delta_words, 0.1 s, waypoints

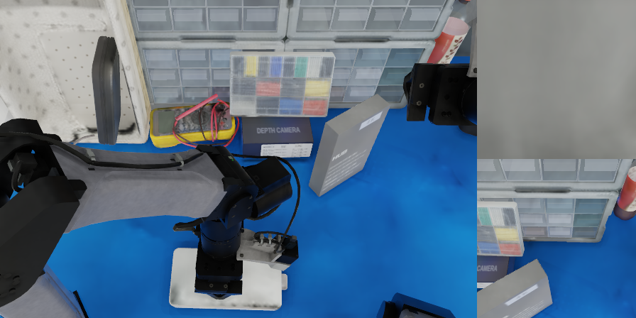R 273 387 402, -1 55 84, 100 1 1, 92. L -22 665 254, -2 100 -8, -2 -8 -100, 79. Camera 704, 1 81 58, 100 -1 0

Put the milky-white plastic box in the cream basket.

R right 0 tipaway 0 L right 1 up 5 near 11 tipaway 18 close 3
